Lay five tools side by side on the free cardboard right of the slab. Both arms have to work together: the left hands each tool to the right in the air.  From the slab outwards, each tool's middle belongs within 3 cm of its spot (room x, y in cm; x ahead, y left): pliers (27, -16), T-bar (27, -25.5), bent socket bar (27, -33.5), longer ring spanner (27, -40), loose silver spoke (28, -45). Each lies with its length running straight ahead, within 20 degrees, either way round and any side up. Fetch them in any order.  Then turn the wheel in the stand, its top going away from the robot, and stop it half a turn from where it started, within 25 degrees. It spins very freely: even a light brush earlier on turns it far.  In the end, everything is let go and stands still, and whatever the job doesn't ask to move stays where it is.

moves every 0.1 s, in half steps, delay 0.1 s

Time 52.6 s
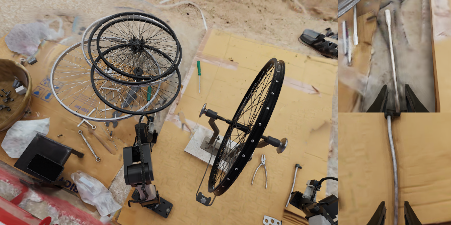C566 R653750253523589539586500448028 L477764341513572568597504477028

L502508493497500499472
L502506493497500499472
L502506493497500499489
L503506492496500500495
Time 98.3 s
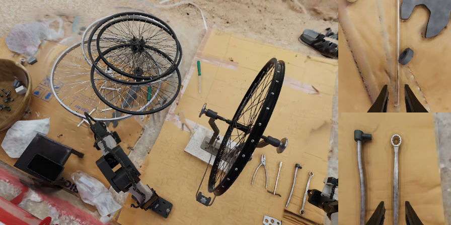C566 R673750255521589541589500454030 L421760324479594528585504552026

L499524498
L499524498495502498500
L499524498495502498500
L499520498
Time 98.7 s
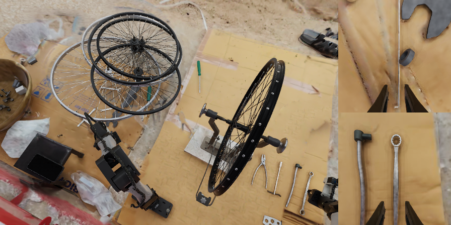C566 R673750255521589541589500454030 L421762323479594527585504552026

L498510501
L497504503500502500474
L497504503500502500474
L500506500499500498491
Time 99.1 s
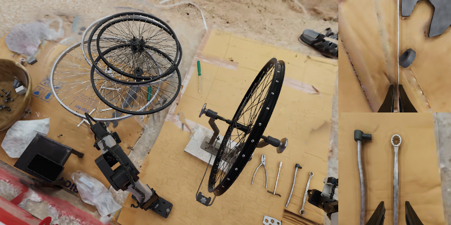C566 R673750255521589541589500454030 L421762324479594527586504551005

L501504497
L501504497
L501504497
L501504497
L501504497
L501504497
L501504497
L503504497
L503504497
L503504497
L503504497
L503504497
L503504497
L503504497
L503504497
L503504497
L502486495501500502499
L502468493503500503499
L502454484
L501440476
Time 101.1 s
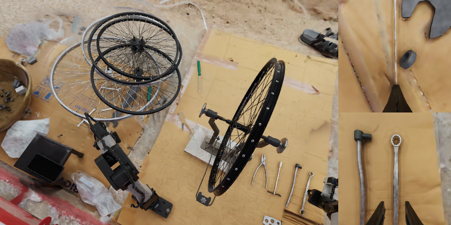C566 R673750255521589541589500454030 L421762324480594527586504551001

L505432459
L509432451506502504499
L519442439506502504499
L527452431509504505499
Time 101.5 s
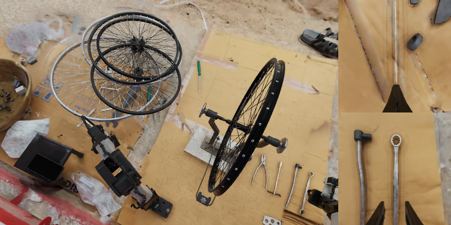C566 R673750255521589541589500454030 L422758315481595525585504552001

L521458451509504505499
L527462453509504507499
L528466452511506506499
L534470446511506506499
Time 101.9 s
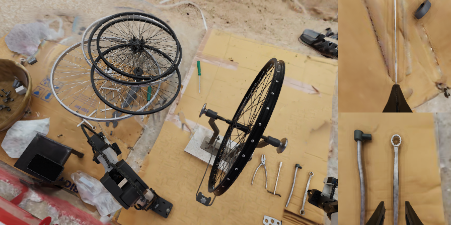C566 R673750255521589541589500454030 L425757305481595524585504553001

L536470445511506506499
L539470446512506508499
L543474444511506506499
L546476441511506506499
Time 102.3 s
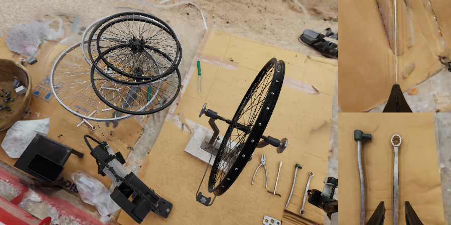C566 R673750255521589541589500454030 L431756294479594526585504553001

L547476440509506507499
L541478451509508505499
L541472462509508505499
L539466469510508504499
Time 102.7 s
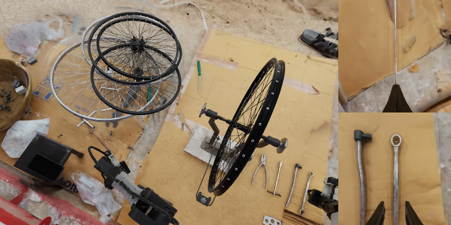C566 R673750255521589541589500454030 L438754283477593528584505554001

R484498526506500509507 L548452492519506499499
R467498552513500516507 L552442512527506492499
R453496572520502524500 L557436529531506486499
R457496566520500522500 L545446527527504487499
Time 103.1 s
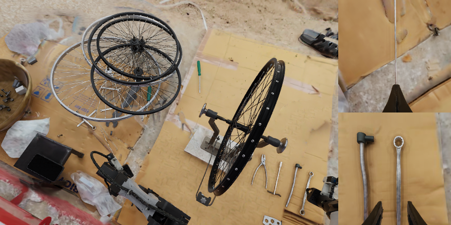C566 R671749259518588544588505454036 L444748281479591535585499553001

R454496570520502524507 L542436535530502488499
R453498572522504528507 L545430538533502487499
R448498581523504532500 L552422544537502485499
R456500569521502526500 L541432538532502489499
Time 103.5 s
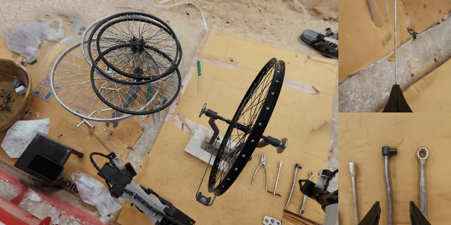C566 R663748269509585551587518454042 L449741285485588545584487553001

R460496572521502526500 L548436539529506486499
R463490575523502525500 L554438543528508483499
R457490586526502528500 L563430550531510481499
R465492574521500522500 L547436542527506487499
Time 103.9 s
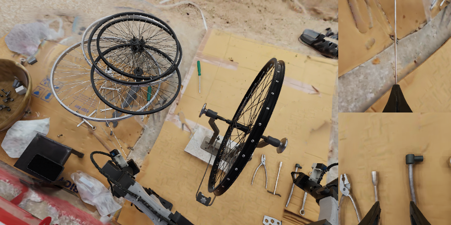C566 R657749277501582557584530454042 L455737289493585553584477549001

R465488574522500523500 L551438542526508483499
R464486579523502525500 L558440548524510480499
R458486590524502529500 L569436554525516477499
R467486573522500523500 L552444544523510482499
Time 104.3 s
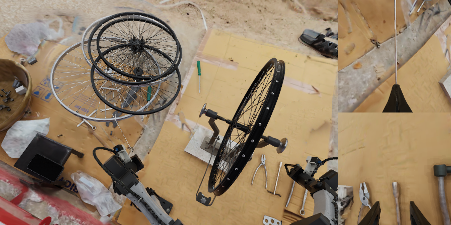C566 R651748287493577564579543457042 L463731295503581559584465543001

R467484573523500525500 L551446547523510482499
R466482578524500527500 L557448553522514480499
R460482589525498531500 L570444563523518478499
R468484571520498522500 L548446550524512484499
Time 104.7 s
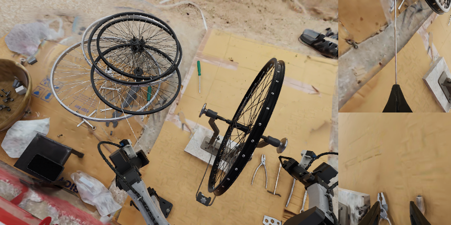C566 R644747299484569571572557461042 L473728301519577561581453534001

R464482572520496524500 L548446552523512482499
R466478576522496528500 L556450555522514480499
R461480586523496532500 L573450564523520476499
R451480593524494534500 L579452568524522473499
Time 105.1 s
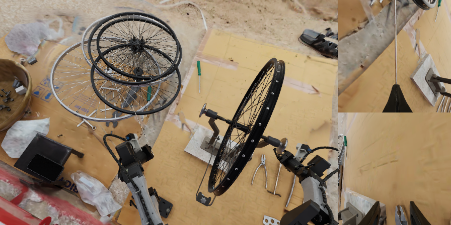C566 R639746307477562575566567465042 L480728306530574559578445529001

R446478592525492535500 L577452569523520471499
R451472593525492535500 L579452570523522471499
R456470590524492534500 L581454569523522471499
R456470589522490534500 L582452571522522470499
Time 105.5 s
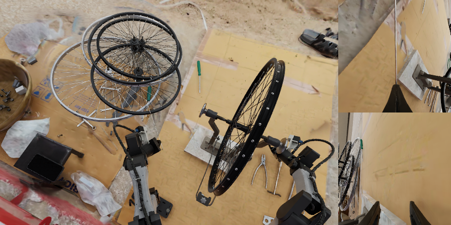C566 R631745320466550579554579473042 L492729314547569555572434522001

R452470586522490534500 L584450570522522470499
R467474563517492526500 L560444558523516478499
R463474560517490526500 L561444557523516478499
R465472563517488526500 L569444559522518474499
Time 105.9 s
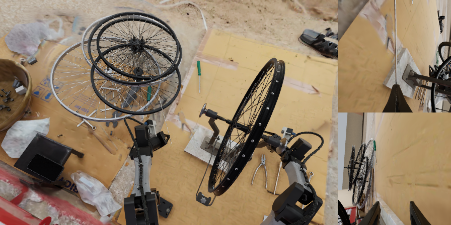C566 R624743331456538581541589481042 L503730322560562550564425516001

R458472573519488527500 L583452564521522470499
R459478559515488522500 L569452550520518475499
R450480554513488523500 L567448551519518473499
R451474556514488525500 L573444555521518472499
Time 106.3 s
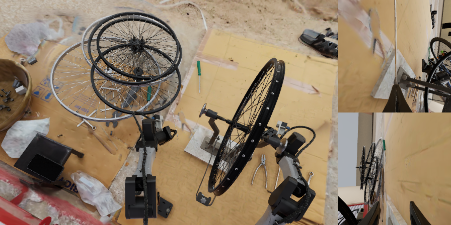C566 R617741340449528581530594487042 L512732328570556544557419513001

R445472563515486526500 L585448563520522468499
R453476551513488521500 L570450547518518474499
R449478544512488519500 L570448547519518471499
R447478540511488517500 L576446550519520471499
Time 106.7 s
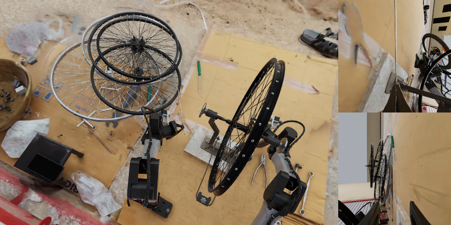C566 R610739347442518580519598491042 L522734336579548538548413510001

R445476545512488519500 L589450555517524467499
R452480536510490513500 L571450543517520472499
R452484532510490513500 L571446538517520472499
R454484531510490513500 L576446539516520470499
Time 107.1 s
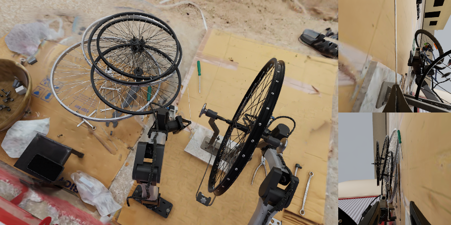C566 R603737352438512578511599494042 L531736342586541532540409508001

R454484536510490513500 L591452546515522468499
R461488526508492510500 L573452531515520473499
R463488521507494508500 L574450524515518473499
R469488519507494508500 L580444522515520473499
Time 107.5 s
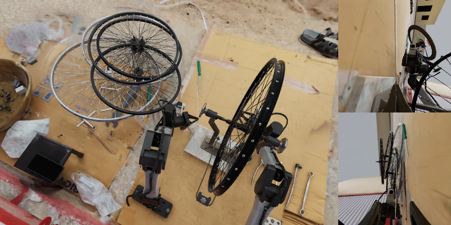C566 R596736356435507575505600495042 L542739348592531525530405508001

R472488522509494507500 L593450528514520471499
R480494519506496504500 L575450515515518477499
R482496514505496502500 L575450505513518478499
R484496513505498502500 L578448501513518478499
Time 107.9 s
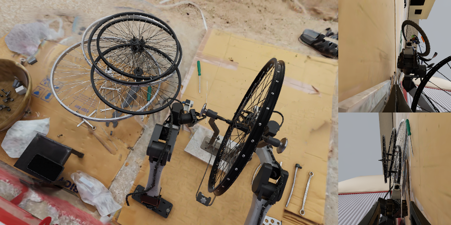C566 R592735358433503574501600496042 L553740351596523519522403507001

R487496511507498502500 L584450505513518478499
R489498511506498500500 L594458497511518478499
R493500509506498500500 L596458492509518479499
R495500509506500498500 L569454496512514480499
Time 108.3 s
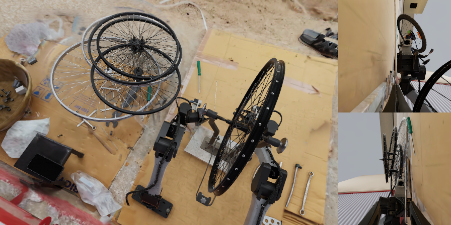C566 R591734359432502573499600496042 L565741352598516512515401507001

R497500508507500497500 L558452499512510482499
R496502506506500498500 L551452499510510483499
R496502506506500498500 L546452501513508484499
R497502503 L539454500512506487499
